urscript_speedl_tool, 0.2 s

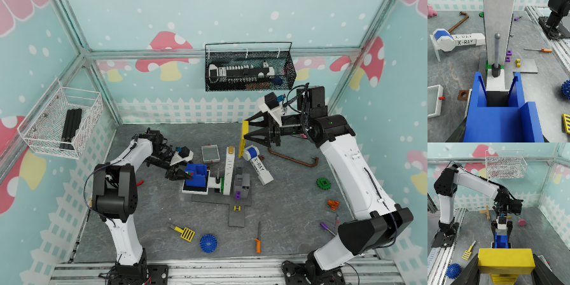R 104 473 441, -96 25 10, 10 -1 99, 55. L -88 739 458, 86 50 -10, -10 -3 -99, 56. Camera 892, 0 77 63, 100 0 0

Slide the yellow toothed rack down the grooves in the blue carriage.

speedl(in_tool([0.000, 0.000, 0.000, 0.00, 0.00, 0.00]), a=5) # right
rq_move(219) # right
speedl(in_tool([0.000, 0.000, 0.000, 0.00, 0.02, 0.01]), a=5) # left
rq_move(213) # left
